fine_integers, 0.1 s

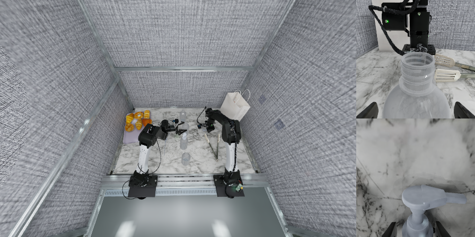R 434 -242 18, -1 -1 -100, 99 13 -1, 41. L 407 -7 121, 16 -99 -1, -99 -16 0, 78. Camera -120 56 905, 62 -1 -79, -1 -100 0
43393,-24213,1832,-20714,-23593,264,4093,40687,-680,12051,13416,-11341,13182,7843

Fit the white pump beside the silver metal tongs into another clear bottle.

43436,-24220,1512,-20841,-23528,179,3182,40678,-924,11320,13521,-11253,13164,6884
